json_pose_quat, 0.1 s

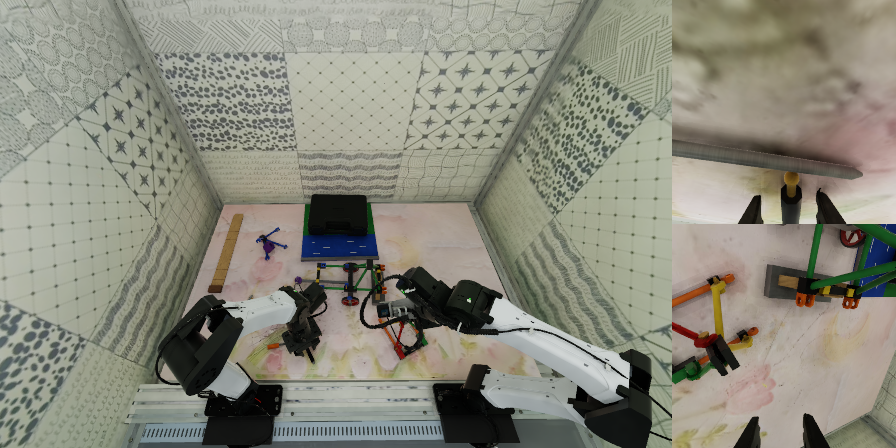R 197 -148 192, 48 7 -88, 87 12 48, 25. L 127 146 15, -24 -13 -96, 50 -87 -1, 32. Camera -99 53 877, 64 0 -77, -1 -100 -1
{"right": {"position": [0.197, -0.148, 0.192], "rotation": [0.160, 0.635, 0.731, 0.190], "gripper": 0.025}, "left": {"position": [0.127, 0.146, 0.015], "rotation": [0.032, 0.956, 0.258, -0.133], "gripper": 0.032}}

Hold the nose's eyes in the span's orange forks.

{"left": {"position": [0.129, 0.145, 0.016], "rotation": [0.033, 0.957, 0.257, -0.132]}}
